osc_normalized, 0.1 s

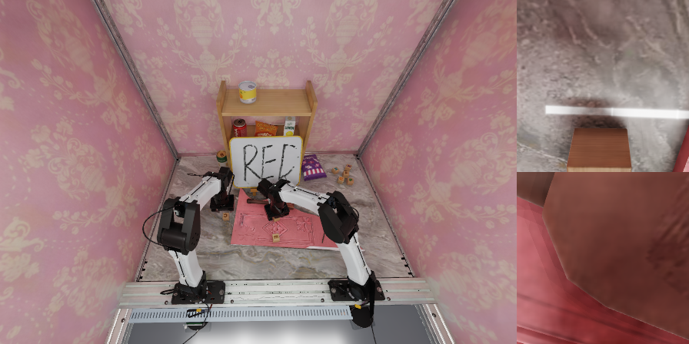R 308 -14 27, -1 -1 -100, 29 -96 1, 53. L 326 228 68, -2 1 -100, 3 -100 -1, 53. Camera -92 69 894, 62 0 -79, -1 -100 -1

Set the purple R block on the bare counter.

[0.000, 0.000, 0.000, 0.000, 0.000, 0.000, -0.17, 0.000, 0.000, 0.000, 0.000, 0.000, 0.000, -0.17]
